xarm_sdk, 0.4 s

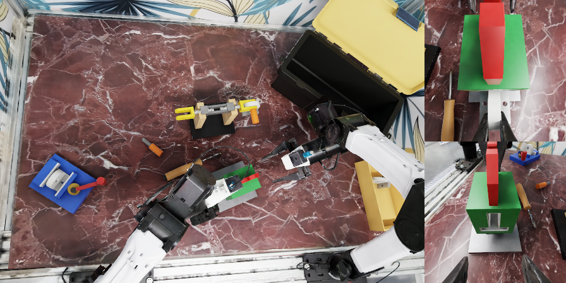R 264 -101 100, -30 83 -47, 94 34 -1, 59. L 205 60 106, 22 -60 -77, -94 -34 0, 12. Camera 153 197 857, 23 -18 -96, -4 -98 17
right.set_servo_cartesian([263.7, -101.4, 100.3, -179.3, -61.9, 109.0])
right.set_gripper_position(536)
left.set_servo_cartesian([204.6, 59.6, 105.8, 179.7, -39.7, -69.7])
left.set_gripper_position(108)

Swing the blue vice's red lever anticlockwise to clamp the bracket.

right.set_servo_cartesian([263.8, -101.3, 100.4, -179.3, -61.9, 109.1])
right.set_gripper_position(546)
left.set_servo_cartesian([211.3, 43.5, 106.8, 180.9, -40.7, -70.6])
left.set_gripper_position(0)
